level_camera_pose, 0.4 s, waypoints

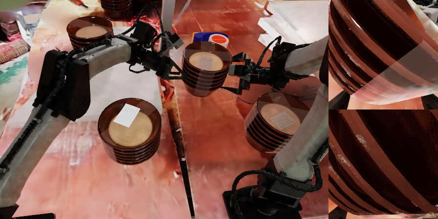R 249 449 536, -82 37 44, 7 -70 71, 94. L 90 449 526, 94 31 -18, 1 -53 -85, 92. Camera 554, 5 78 62, 100 -7 0
R562612384418537544507430571094 L523612382594531482501447415092

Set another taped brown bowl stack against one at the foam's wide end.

R553603382413530539506428569094 L523602378594528481497451413092
